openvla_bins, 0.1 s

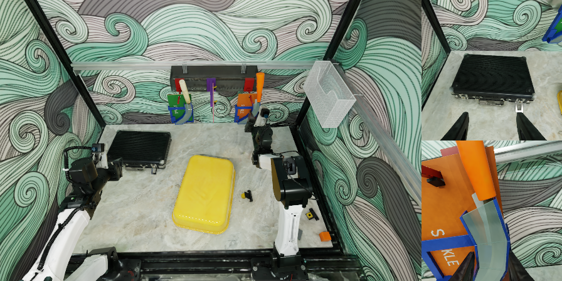R 207 -127 974, -4 -85 52, 99 5 16, 34. L -382 81 817, -1 -43 90, 100 -1 1, 52. Camera 908, 0 -64 -77

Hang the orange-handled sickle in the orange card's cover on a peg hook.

128 127 127 128 128 128 133 128 128 128 128 128 128 145
